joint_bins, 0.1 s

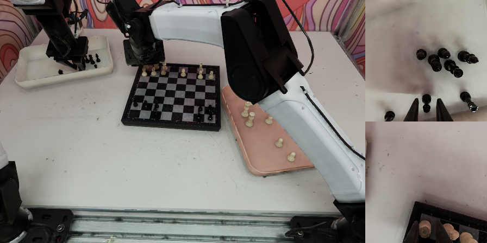R joints 48 150 133 -38 23 28, 473 120 55, 65 13 -75, 20 -98 1, 20. L joints 2 124 92 -42 0 0, 472 325 26, 26 2 -96, 5 -100 0, 19. Camera -141 -8 483, 66 2 -75, 3 -100 0

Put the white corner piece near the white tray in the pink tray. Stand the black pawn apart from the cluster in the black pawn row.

128 128 128 128 128 128 54 128 128 128 128 128 128 50
